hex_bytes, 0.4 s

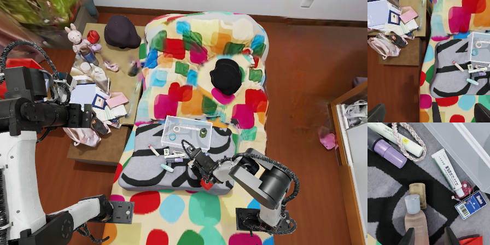R 86 939 193, -19 93 31, 79 -4 61, 31. L -322 539 267, 3 89 45, 100 0 -6, 94. Camera 1016, 1 91 41, 100 -1 0

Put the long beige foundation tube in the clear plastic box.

78381A8628047AF7F2AC2800800800800800800000
